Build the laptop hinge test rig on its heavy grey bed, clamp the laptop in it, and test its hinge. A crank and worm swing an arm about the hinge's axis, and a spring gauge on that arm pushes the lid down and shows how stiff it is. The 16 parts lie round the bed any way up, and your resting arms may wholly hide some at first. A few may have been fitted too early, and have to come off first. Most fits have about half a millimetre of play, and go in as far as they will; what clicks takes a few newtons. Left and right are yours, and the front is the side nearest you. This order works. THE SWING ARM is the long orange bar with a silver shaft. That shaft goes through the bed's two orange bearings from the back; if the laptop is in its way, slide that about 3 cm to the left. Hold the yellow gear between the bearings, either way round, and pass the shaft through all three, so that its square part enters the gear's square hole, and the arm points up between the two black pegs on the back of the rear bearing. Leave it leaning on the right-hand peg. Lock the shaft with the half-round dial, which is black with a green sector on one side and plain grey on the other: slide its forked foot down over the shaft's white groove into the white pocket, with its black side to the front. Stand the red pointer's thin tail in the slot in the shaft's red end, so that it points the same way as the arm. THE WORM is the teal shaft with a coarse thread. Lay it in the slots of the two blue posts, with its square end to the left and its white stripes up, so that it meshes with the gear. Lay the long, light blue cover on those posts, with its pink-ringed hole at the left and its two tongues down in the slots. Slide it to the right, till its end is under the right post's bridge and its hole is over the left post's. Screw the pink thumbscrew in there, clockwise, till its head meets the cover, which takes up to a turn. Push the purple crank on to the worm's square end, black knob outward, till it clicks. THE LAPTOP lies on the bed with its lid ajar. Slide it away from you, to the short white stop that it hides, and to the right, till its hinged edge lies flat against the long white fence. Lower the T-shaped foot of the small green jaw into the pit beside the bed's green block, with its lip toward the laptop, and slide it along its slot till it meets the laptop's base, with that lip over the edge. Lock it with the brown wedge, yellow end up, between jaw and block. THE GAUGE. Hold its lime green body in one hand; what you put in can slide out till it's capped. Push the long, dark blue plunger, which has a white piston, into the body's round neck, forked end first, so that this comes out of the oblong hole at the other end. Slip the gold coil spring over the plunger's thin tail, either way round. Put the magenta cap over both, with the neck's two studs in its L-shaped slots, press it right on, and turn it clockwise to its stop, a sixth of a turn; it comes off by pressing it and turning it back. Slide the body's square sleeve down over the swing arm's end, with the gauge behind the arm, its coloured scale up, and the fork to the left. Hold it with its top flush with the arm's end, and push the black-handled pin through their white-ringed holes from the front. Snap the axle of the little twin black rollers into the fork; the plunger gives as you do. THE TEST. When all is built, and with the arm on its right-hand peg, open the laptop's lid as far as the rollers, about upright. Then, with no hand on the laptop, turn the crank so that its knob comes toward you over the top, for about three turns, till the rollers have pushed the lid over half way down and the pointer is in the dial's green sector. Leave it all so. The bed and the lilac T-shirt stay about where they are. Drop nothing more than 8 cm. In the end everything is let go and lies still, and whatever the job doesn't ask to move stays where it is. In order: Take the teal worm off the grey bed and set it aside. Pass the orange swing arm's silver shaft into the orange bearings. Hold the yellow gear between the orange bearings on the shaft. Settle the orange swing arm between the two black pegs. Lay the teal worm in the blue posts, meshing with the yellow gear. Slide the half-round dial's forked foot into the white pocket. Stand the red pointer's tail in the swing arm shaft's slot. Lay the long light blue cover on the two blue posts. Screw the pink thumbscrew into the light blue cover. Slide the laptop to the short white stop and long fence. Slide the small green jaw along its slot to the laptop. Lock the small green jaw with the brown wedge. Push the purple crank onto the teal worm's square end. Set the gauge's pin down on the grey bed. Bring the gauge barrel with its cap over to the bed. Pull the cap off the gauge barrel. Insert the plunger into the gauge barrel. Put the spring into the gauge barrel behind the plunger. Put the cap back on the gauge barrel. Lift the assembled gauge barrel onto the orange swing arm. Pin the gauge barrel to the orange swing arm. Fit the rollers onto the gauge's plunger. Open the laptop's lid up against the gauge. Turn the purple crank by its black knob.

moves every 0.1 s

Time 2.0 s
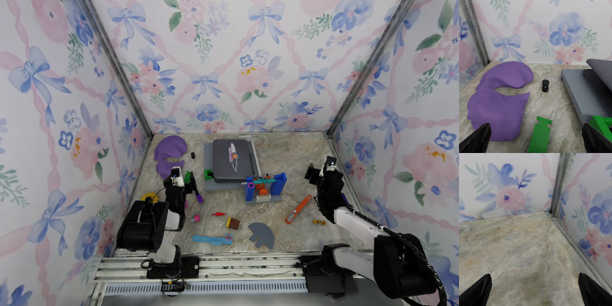C553 R608681374529526592596495472092 L446693372490516598599499510093

R496504490491497500478 L500495499498500500500
R492509481481493499478 L500489498495500500500
R486504465470488500488 L505485482482503501500
R481498455462484500500 L511485468469505501500
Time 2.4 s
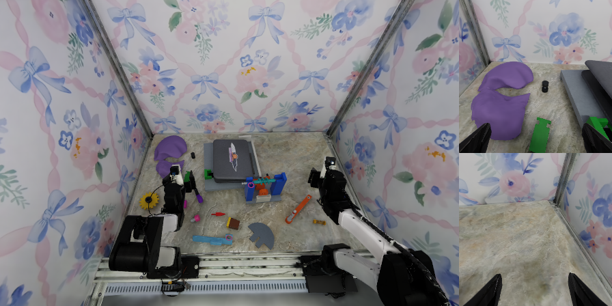C553 R605679369522539589597491480071 L446686370490518598600500510093

R477496445456482502500 L516488453457507501500
R474501437450480504500 L520505442445509501500
R475507434448482506500 L523513431436511502500
R475506433449483507500 L525504420434513502500
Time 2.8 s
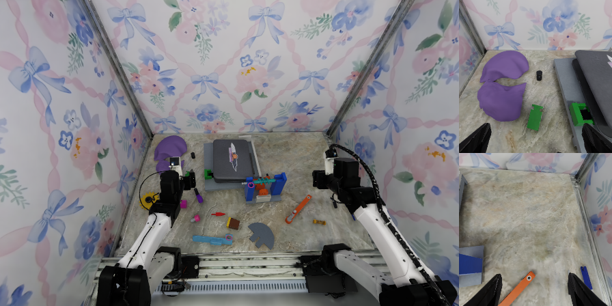C553 R599670357506569572600490501071 L450677364495544590600502504093

R479508439455486507500 L525492416436513503477
R482506445461489507500 L524487414438513503477
R487506455470492506500 L520493419443512504487
R491503465477494505500 L515503427448510504500
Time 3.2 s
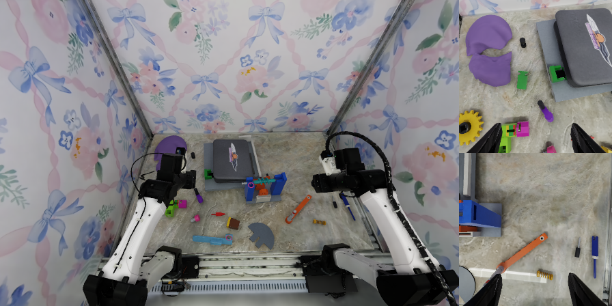C553 R594669345496589546599498513071 L459666352504576565600502491070

R495503475485496503500 L508512439459507504500
R497502483491498502500 L503515451469504504500
R499502488494499501500 L501512464480502502500
R499501492496499500500 L500506476488501501500
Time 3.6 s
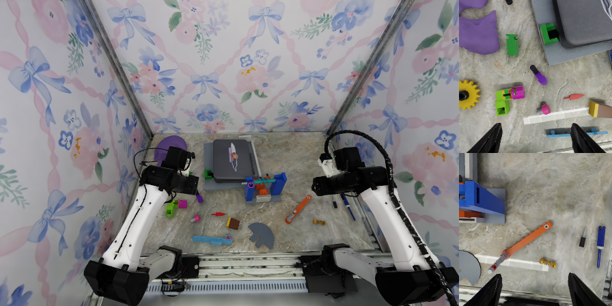C553 R593669341494592539599500515071 L461668342505591542599502486070

R500500494497499500500 L499503484492500500500
R500499495 L500501488495500500500
R500499496 L501500491496500500500
R500499497 L501501492496500500500
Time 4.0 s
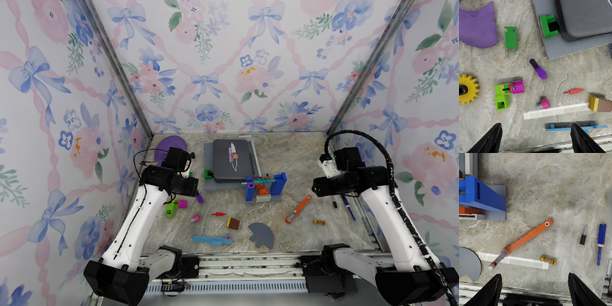C553 R593669340493593537599501516071 L461668340504592539599502486070

L501500493497500499500
L500501496
L500501497
hold
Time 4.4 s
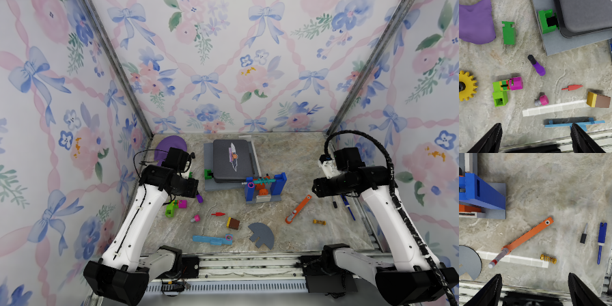C553 R593669340493593536599501516071 L461669338505593537599500485070

hold
hold
hold
R492500504499492499481
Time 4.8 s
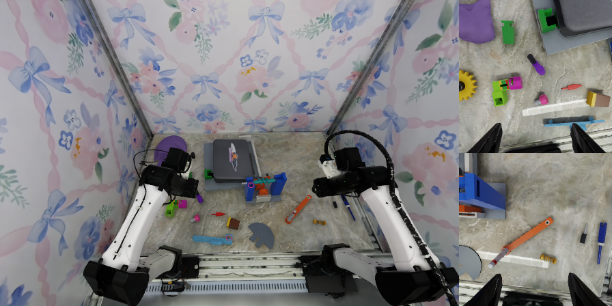C553 R593669340493593536599501516066 L461669338505593536599500485070

R484501507497484498481
R472502513495472497490
R463504515494462496500
R455505517493455496500
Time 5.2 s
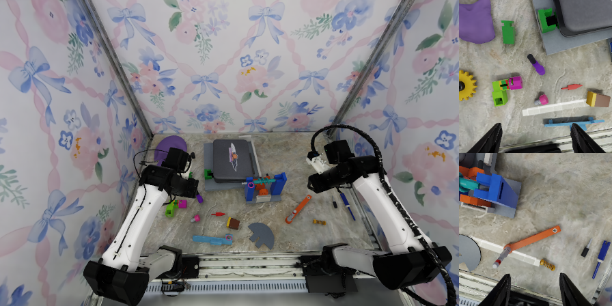C553 R586669345488595529591499541052 L461669338505593536599500485070

R451506517492450496500
R448509518492448498500
R447512517492446498500
R447517516492446500500
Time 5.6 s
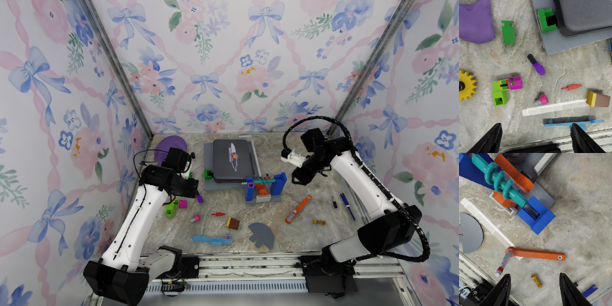C553 R570672354480597513560501580052 L461669338505593536599500485070

R445520515492446501500
R447523514492449502500
R449524512492451503500
R456522508492459504500
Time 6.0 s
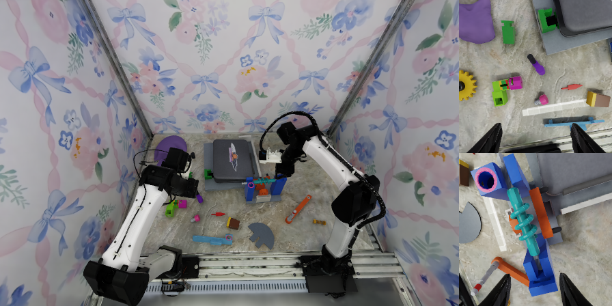C553 R553679364476597498515506599052 L461669338505593536599500485070

R463520504493466504500
R476518495493477503500
R485515488494485501500
R492510485494491500500
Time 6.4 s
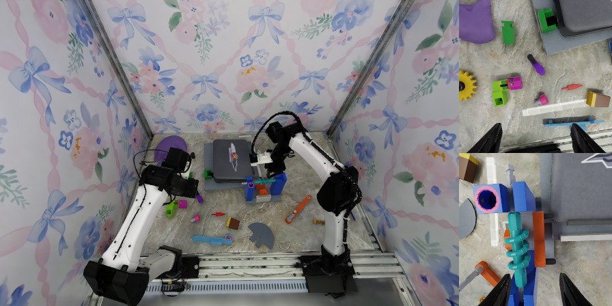C553 R546684367474596491493508599052 L461669338505593537599500485070

R495507486495495500500
R497507487494497500500
R497507487494498499500
R497507487494498499500
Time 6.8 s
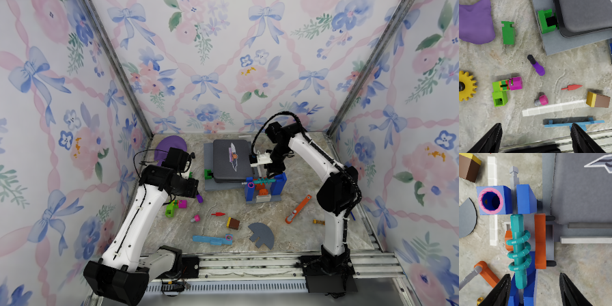C553 R545684367474596490491508599052 L461669339505593537599500485070

R498507487494498499500
R498507488494498499500
R500506491495499499500
R500504494497499499500
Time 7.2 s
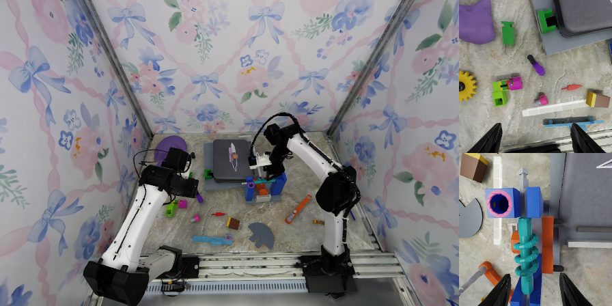C553 R545685364475596486489512599052 L461668339505593537599500485070

R501502497
hold
hold
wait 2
R499503498
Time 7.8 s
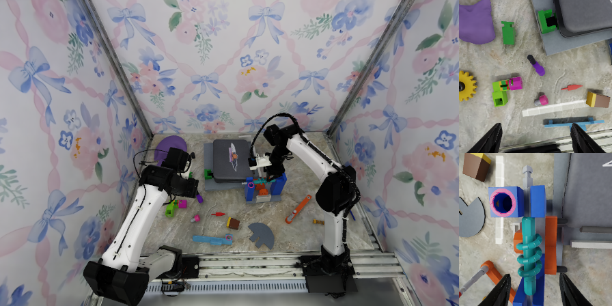C553 R545686364475596484489513599052 L461668338505593537599500485070

R498506495501500501500
R496510493
R494508496504500502500
R493500501507501504500
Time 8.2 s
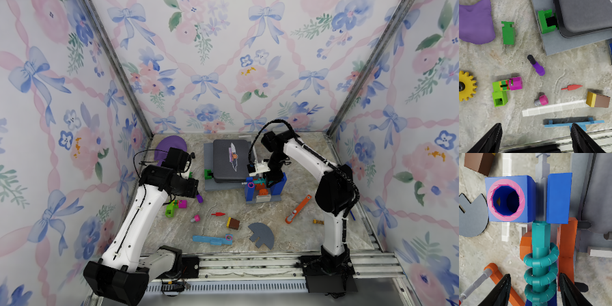C553 R545693359479595478488519597052 L461668339505593537599500485070

R493493504508501505500
R494490506509502505500
R494491506508502504500
R494494505507502503500
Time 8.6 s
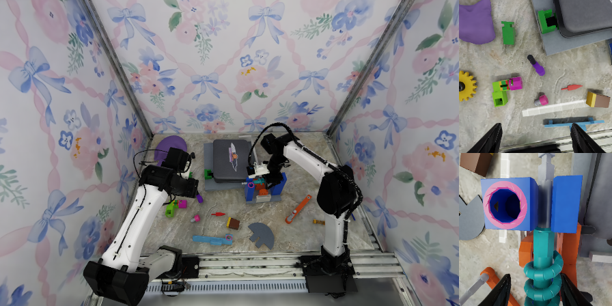C553 R544695359477595480487517598052 L461668339505593537599500485070

R494493506506502503500
R495493506506502503500
R496493506506503503500
R497493505505503503500
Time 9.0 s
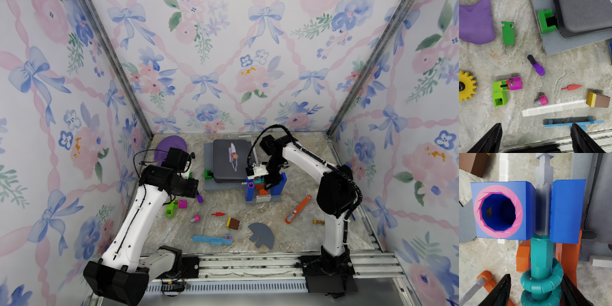C553 R543697359477595481487517598052 L461668339505593537599500485070

R497490505505502503500
R497487505506502503500
R497487505505502503500
R497487505505502503500
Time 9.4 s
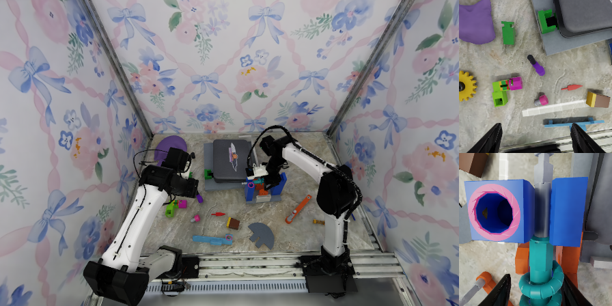C553 R543698359477595481487516598052 L461668339505593537599500485070

R497487504505502502500
R498488504505502502500
R498491503504501502500
R499496502
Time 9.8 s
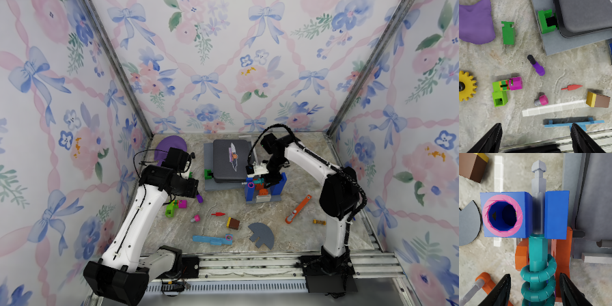C553 R543694360474596486488511599052 L461668339505593537599500485070

hold
R501503500
R501503500
R501502500
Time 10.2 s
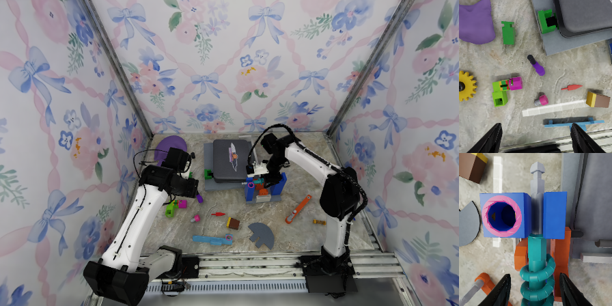C553 R542694360474596486488511599052 L461669338505593537599500485070

hold
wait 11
R500501500499500499466
R500501500499500499466
R500501500499500499482
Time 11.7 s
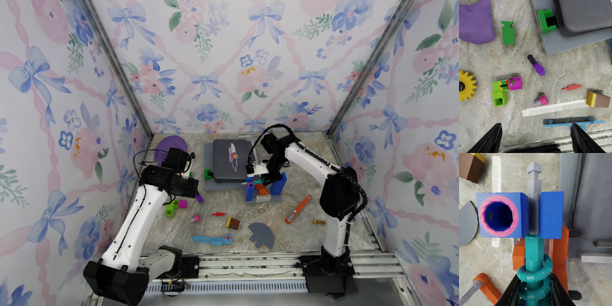C553 R542694361474596487488510599031 L461669338505593537599500485070

R501501498498500499488
R500501498498500499488
R500501498499500500488
R501501498
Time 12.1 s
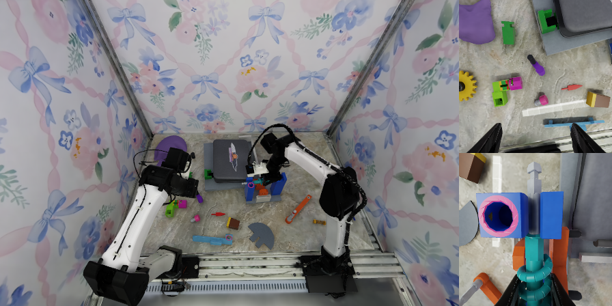C553 R542694361474596487488511599031 L461669338505593537599500485070

R500501498
R500501498
R500501498
R500501498
R500501498
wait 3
R500501501505500500490
R499501504510501501490
R499500507519501502490
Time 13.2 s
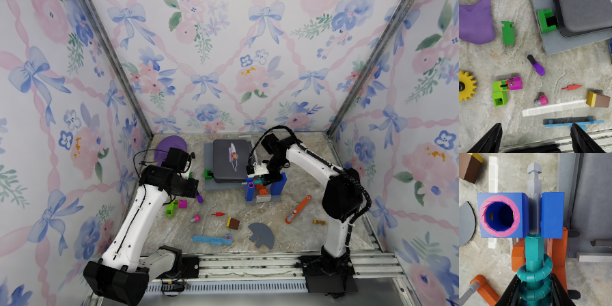C553 R542694361472596492488505599031 L461669338505593537599500485070

R498499510525501502490
R498498511530502502490
R497496512532502502490
R498495512534502502490
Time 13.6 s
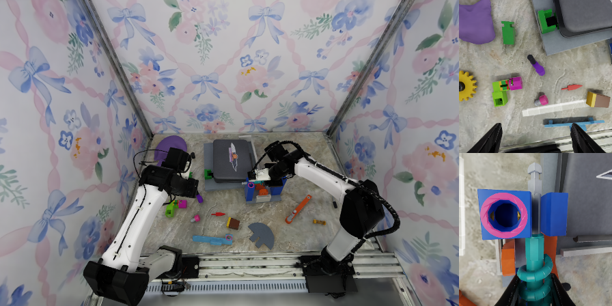C553 R542694361468593519488476596031 L461669338505593537599500485070

R498494511534503502490
R498493511534503502490
R498492511534503502490
R498490510534503503490
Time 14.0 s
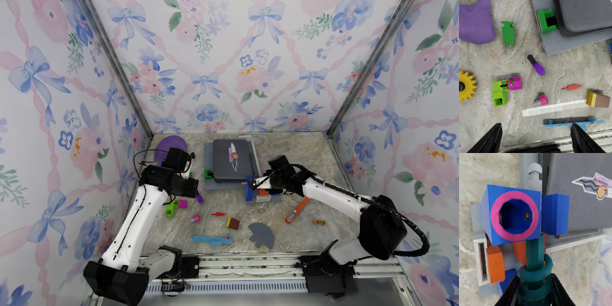C553 R542694362465580549490445583031 L461669338505593537599500485070

R498489510535503504490
R498487509535503504490
R498486509536503504490
R499487507534503504490
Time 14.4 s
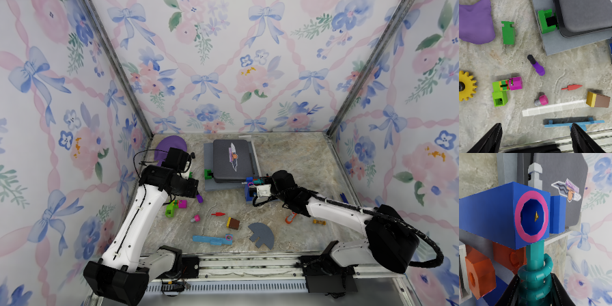C553 R542694362462558572493421561031 L461669338505593537599500485070

R500489505532503504490
R501492503526503503490
R501494502522503502490
R501497501516503501490
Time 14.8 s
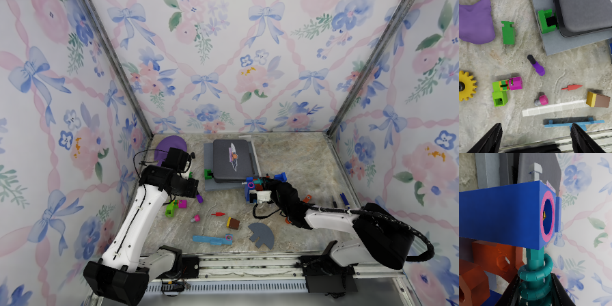C553 R542694362461538584495408539031 L461669338505593537599500485070

R501499501511502500490
R501499500506502500490
R501500500504502500490
hold
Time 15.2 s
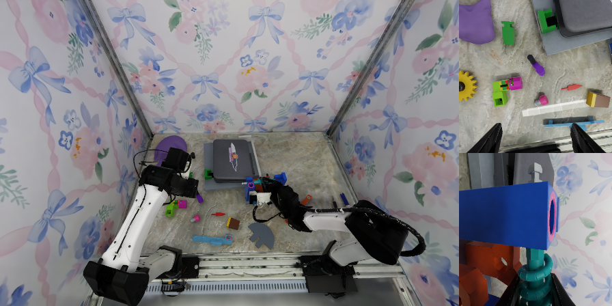C553 R542693363461532586496406533031 L461669338505593537599500485070

hold
hold
R501500500501502499522
R501500500501502499522
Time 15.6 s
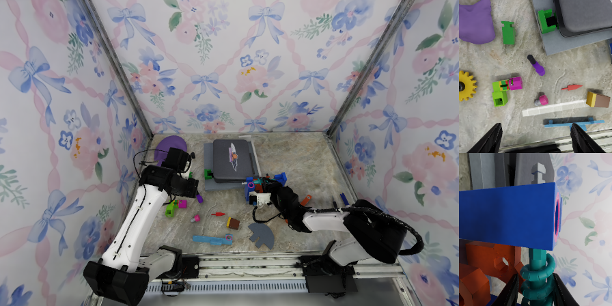C553 R542695362461533586495406533044 L461669338505593537599500485070

R501499501501501500516
R500491504502502502500
R500492504502501502500
R500491504502501502500
R500492504502501502500
R500492504502501502500
R500492504502501502500
R500492504
R499492504
R498492503
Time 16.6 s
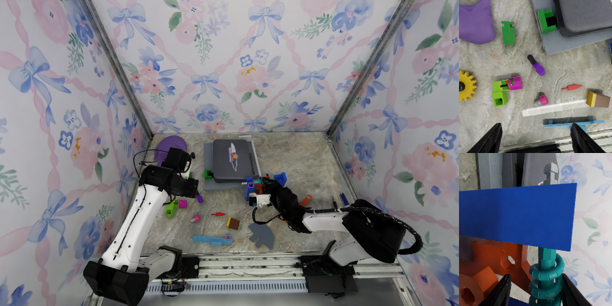C553 R542696362462534586494406534052 L461669338505593537599500485070

R498493502
R498494501
R499495501
R499495501
R499496501
R499496500
R499496500
R499497500
R500497501
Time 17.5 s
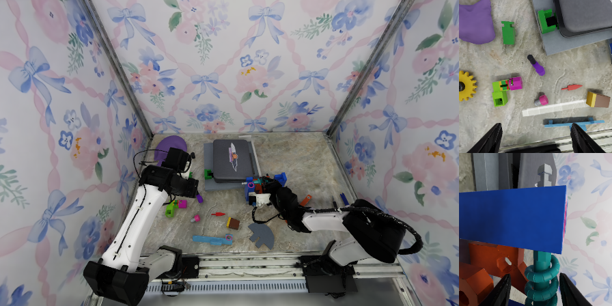C553 R542695362462533587494406533052 L461669338505593537599500485070

R500497501
R500498500
hold
R501504499494500499500
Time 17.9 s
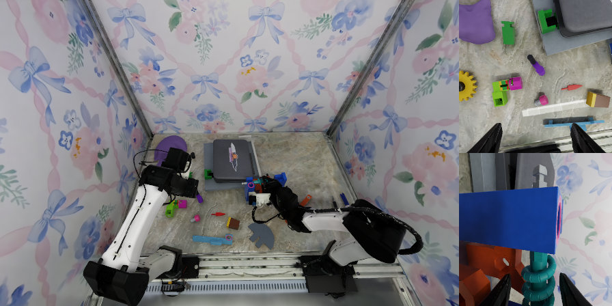C553 R542694362462532587495406532052 L461669338505593537599500485070

R503509498487500497500
R504513495478500496500
R505521491469500494500
R504526487463498493500
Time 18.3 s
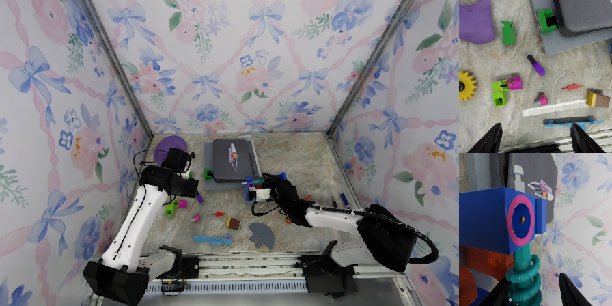C553 R542691364463543582495411545052 L461669338505593537599500485070

R504528485459498493500
R504526482458498494500
R505524480457498494500
R505526479456498494500
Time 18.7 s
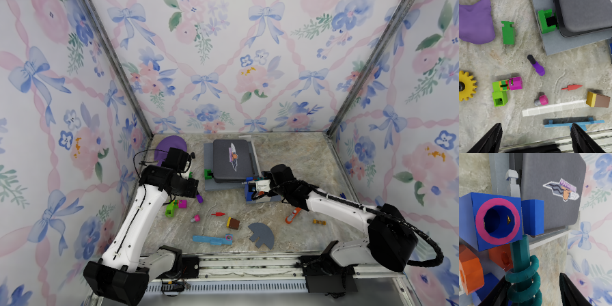C553 R541690364465568565493429570052 L461669338505593537599500485070

R505527478455498493500
R505526475455498494500
R505524473455498494500
R505521472455498495500
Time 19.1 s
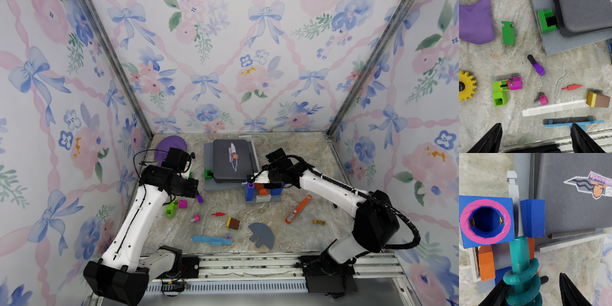C553 R541691364469587538490457590052 L461669338505593537599500485070

R505518472455498495500
R505516473457498496500
R504513475459499496500
R504511477465499497500
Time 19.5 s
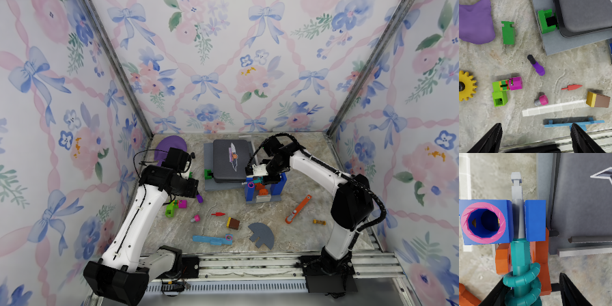C553 R541693364473596507489490599052 L461669338505593537599500485070

R503509479469499498500
R503507481476499499500
R502506483480498499500
R502506484485498500500
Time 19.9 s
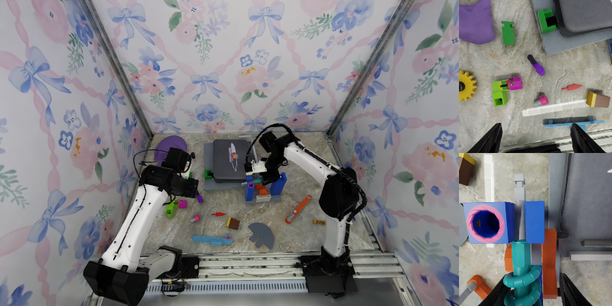C553 R541693363475596492490506599052 L461669338505593537599500485070

R503506485488498500500
R503507485489499500500
R503508485489499500500
R503508485490498499500
